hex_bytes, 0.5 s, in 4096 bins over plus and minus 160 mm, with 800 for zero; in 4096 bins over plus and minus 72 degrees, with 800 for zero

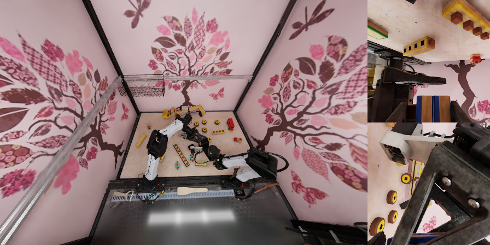R 127 712 432, -40 10 91, -13 -99 5, 85. L 120 723 430, 74 59 -32, 39 1 92, 42. Camera 871, 0 77 64, 100 0 0

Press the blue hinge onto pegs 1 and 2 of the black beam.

7E57FD7808187DC7F6128805807802805800802FFF
